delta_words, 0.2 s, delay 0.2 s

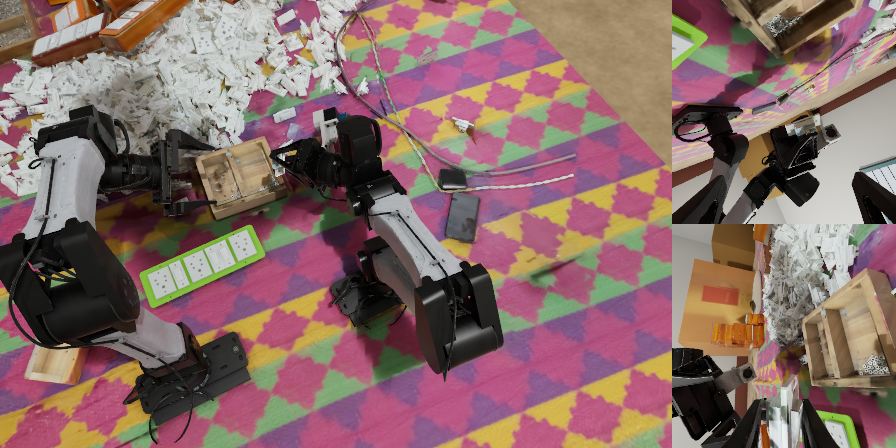R -103 692 459, -88 29 38, 34 94 7, 30. L -225 661 402, 80 54 28, -4 -42 91, 93. Camera 864, 0 91 42, 100 -1 0

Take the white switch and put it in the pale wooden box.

R left 30 up 25 near 11 tipaway 4 ccw 6 tipleft 6 close 15 L right 7 up 12 away 7 tipnear 10 ccw 6 tipright 7 open 1
